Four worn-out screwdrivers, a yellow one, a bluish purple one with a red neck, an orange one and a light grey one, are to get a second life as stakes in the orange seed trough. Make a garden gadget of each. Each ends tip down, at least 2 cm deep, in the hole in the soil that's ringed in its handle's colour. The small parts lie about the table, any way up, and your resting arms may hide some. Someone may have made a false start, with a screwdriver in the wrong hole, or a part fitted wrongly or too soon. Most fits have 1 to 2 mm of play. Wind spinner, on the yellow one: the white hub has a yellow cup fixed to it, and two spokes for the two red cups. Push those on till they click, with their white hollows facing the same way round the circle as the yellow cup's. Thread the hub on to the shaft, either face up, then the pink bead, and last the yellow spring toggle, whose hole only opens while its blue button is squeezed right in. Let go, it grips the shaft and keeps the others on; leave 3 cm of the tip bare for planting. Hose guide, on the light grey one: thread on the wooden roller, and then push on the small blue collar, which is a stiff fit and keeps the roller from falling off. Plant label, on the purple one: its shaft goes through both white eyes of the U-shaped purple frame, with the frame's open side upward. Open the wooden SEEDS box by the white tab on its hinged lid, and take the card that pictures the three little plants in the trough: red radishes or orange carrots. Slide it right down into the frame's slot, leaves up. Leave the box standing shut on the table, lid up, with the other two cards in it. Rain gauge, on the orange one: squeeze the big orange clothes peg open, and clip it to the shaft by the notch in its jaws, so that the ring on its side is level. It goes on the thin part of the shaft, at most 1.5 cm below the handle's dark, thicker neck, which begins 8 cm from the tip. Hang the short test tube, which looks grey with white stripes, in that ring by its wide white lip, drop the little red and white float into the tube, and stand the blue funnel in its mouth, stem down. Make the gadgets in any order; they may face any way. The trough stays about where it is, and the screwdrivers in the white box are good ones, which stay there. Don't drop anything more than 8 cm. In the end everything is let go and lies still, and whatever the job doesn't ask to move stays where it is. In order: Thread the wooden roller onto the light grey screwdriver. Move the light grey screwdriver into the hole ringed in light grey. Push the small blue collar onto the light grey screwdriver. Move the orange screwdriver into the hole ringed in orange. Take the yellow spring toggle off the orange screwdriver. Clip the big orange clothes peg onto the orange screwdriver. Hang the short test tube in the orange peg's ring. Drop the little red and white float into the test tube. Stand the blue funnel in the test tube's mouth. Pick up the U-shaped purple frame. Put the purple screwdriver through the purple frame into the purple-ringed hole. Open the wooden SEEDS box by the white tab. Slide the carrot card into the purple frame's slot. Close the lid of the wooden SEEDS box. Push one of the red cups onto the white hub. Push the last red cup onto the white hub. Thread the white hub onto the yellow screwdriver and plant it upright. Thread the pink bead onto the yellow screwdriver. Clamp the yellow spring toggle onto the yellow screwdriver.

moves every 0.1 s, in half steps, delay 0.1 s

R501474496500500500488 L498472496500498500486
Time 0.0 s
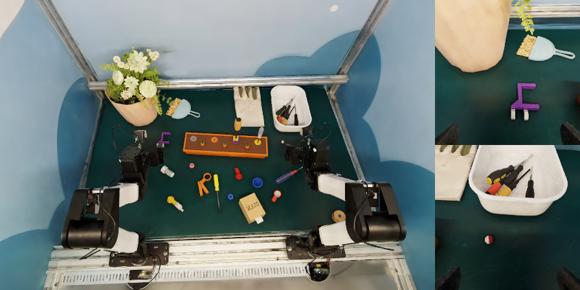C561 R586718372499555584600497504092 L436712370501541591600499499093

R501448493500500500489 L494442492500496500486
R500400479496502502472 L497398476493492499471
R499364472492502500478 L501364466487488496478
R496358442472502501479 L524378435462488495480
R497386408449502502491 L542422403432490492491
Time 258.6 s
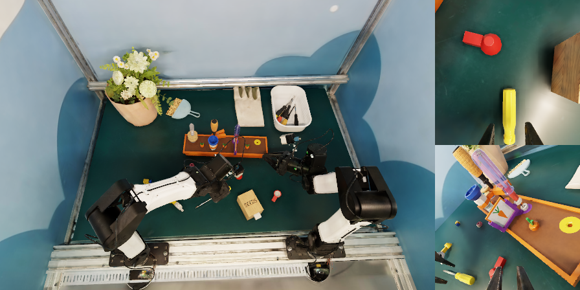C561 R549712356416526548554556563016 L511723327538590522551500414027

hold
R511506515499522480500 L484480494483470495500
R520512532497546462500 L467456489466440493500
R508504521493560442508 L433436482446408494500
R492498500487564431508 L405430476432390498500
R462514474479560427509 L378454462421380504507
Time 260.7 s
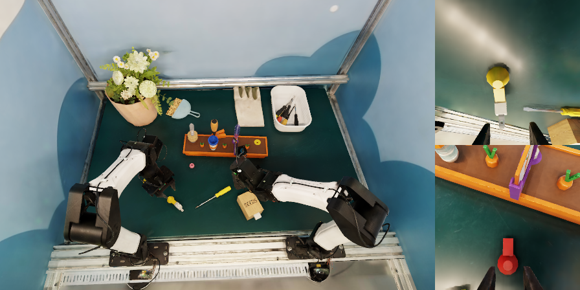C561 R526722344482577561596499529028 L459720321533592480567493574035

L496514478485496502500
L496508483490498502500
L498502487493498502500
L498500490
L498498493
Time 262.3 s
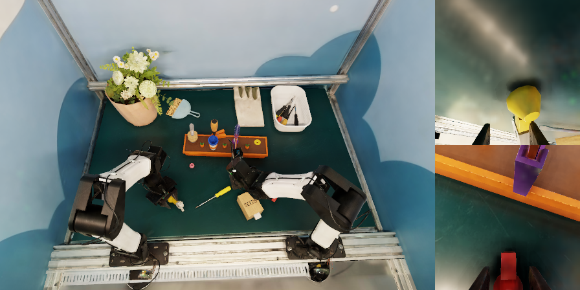C561 R524734348485578561596497528039 L462731316535590473563498577035

R495502509503498506500 L500532503503504506500
R497500506 L496522499500504508500
L498508511506504505500
R503502503 L501504514509504502500
R503502503 L502502513509504502500
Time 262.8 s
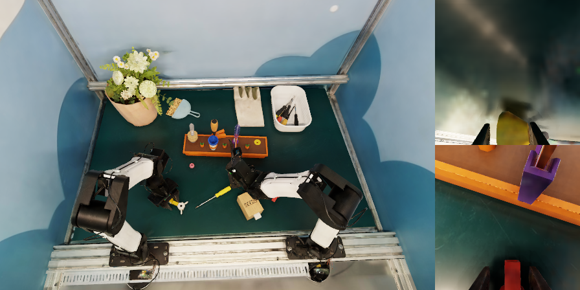C561 R523734349483577562596498528039 L461735314533590472564501577035

R503504500 L503502511507502501500
R503504497 L502500507
R504506496 L500500506
R504506496
R506506497
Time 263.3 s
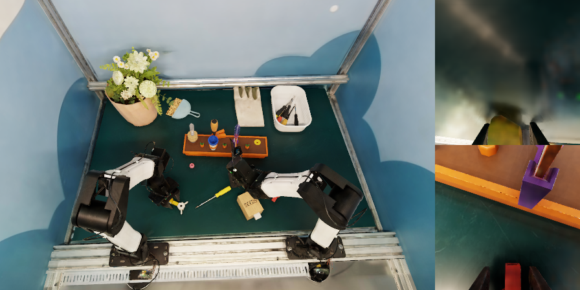C561 R523734350482576562596499529039 L462735316532591474565499576035

R504502498
R503502500
hold
hold
hold
R500500500500500500461 L500498500500500500465
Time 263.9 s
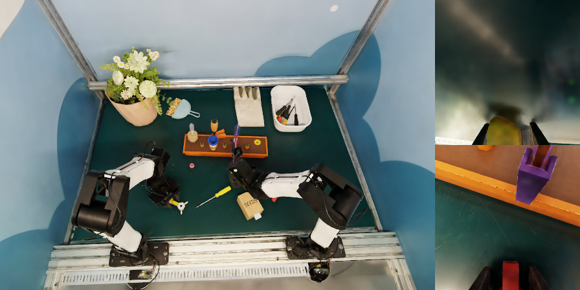C561 R524735350482577562596499529039 L462735316532591474565499576035

R500500500500500500461 L500498500500500500465
R500500500500500500482 L500498500500500500481
R503504497499500499487 L500498500500500500481
R503504497499500499487 L500498500500500500481
R503504497499500499487
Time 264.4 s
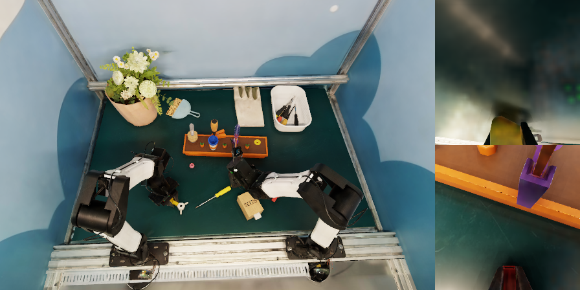C561 R523734350481576562596500529014 L462735316532591474565499576019

R503494497 L500490500
R503484497 L499482499
R503464497 L500462497
R503442497 L501444499
R497434500 L501442501
R489428509503500506490 L500450497
R488444511505500507490 L498472490493500502490
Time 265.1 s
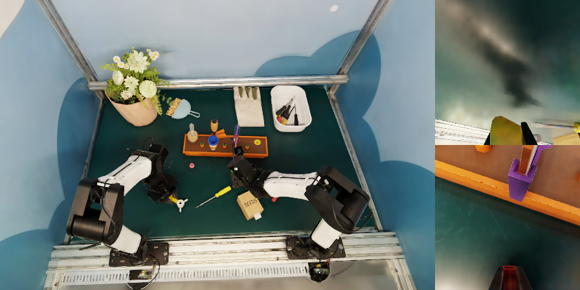C561 R525731349484578560596497529014 L462728317533592477565496576019

R490460508 L498486490493500502490
R492468506 L500492494
R489468509506500505490 L500494500
R488466511507500507490 L501494501
R486464512506500508490 L500494503
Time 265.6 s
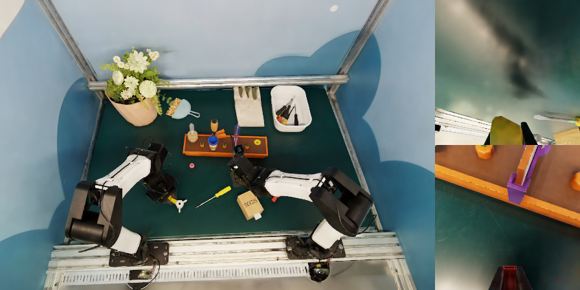C561 R525729348484579559596497529014 L462726315532591475565498576019

R486466512507500507490 L500494503
R488474511506500505490
R495490506
hold
hold
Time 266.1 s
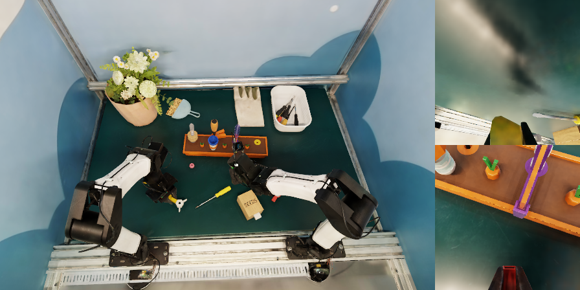C561 R524724350482577561596499529014 L462725316532591475565499576019

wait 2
L501522501
L501542501
L501554501
L500562497
L501550501
L502540504
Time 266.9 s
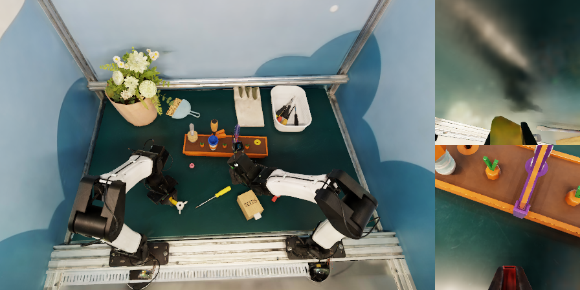C561 R524724350482577561596499529014 L461731315532591473565500576019

L502528504503502500520
L501520501501502499520
L501516499500502500517
L500514497
L500514497
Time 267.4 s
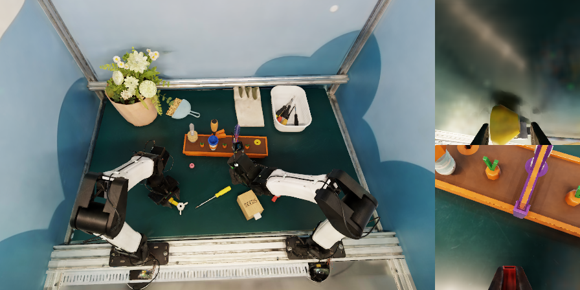C561 R524724350482577561596499529014 L462733316532591475565499576037

L498514496
L500512494
L500508494
L499504499
hold
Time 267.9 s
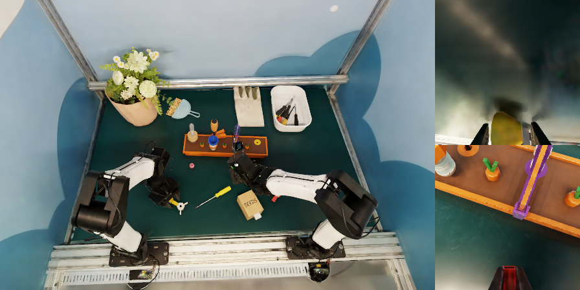C561 R524724350482577562596499529014 L462735316532591474565499576037

hold
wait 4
L504498498497488500500
L506498497496476502500
L507496498496468502500
L510492501499466501500
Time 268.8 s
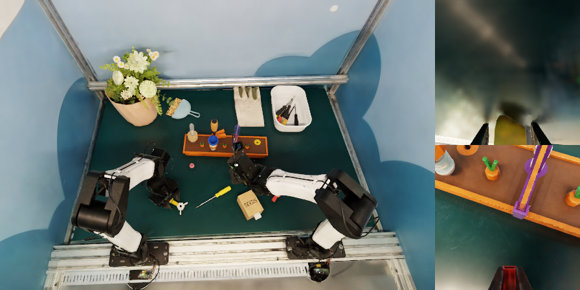C561 R524725350482577562596499529014 L462735315532591474561501579037

L510490504503470500500
L510488504503476500500
L509488505504484498500
L509488508504488498500
L509490508504492496500
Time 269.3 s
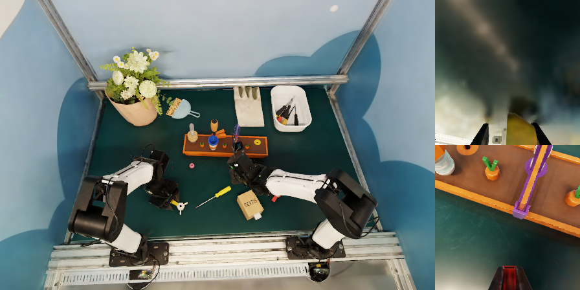C561 R524725350482577562596499529014 L462735314533592477551503586037

L507490507504494496500
L507490507504496496500
L506490505
L506494503
L504496501
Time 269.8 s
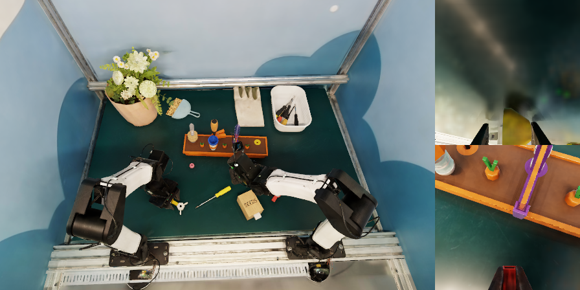C561 R524725350482577562596499529014 L462734315535592480549501587037

hold
hold
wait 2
L501500499
L504500498
L503500500500500500462
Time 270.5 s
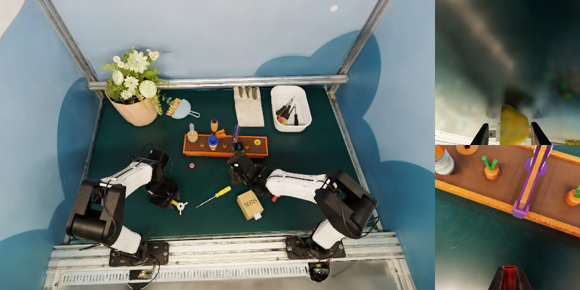C561 R524725350482577562596499529014 L463734315535591480548500587037

L501502499500500500462
L500502500500500500483
L499504499499500501489
L499504499499500501489
L499504499499500501489
L499492499
L499482499
L499462499
L499442499
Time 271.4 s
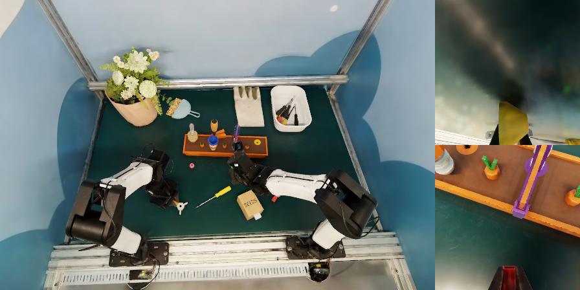C561 R524725350482577562596499529014 L463733315536591480549500587012

L499438501
L497448497
L495468490
L497482489494500503490
L497486494
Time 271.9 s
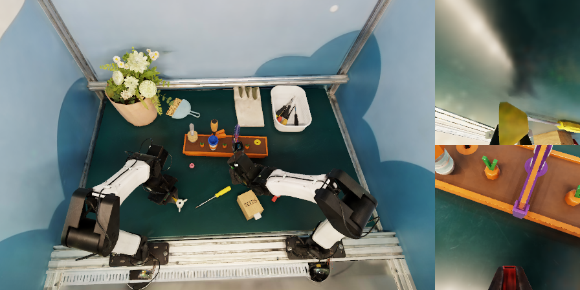C561 R524725350482577562596499529014 L464726316536591481549499587012

L497488497
L497488500
L497488500
L499490501
L499494501
